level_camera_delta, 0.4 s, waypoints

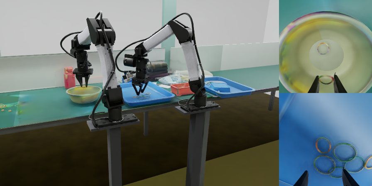R 3 413 1329, -4 100 6, 46 -4 89, 51. L -313 363 1301, -2 99 16, 100 3 -1, 21. Camera 455, 0 30 95, 100 0 0

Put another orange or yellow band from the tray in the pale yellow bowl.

R504516497495487498499 L508560488494500497495
